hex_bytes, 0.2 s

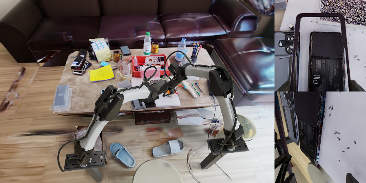R 167 835 686, -67 69 -28, 64 73 24, 65. L 69 820 660, -10 77 63, 97 -5 22, 74. Camera 901, 0 76 65, 100 0 0

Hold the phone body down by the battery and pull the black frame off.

7FC7D481789A9078830138497CF7CD68A7F76E0A58
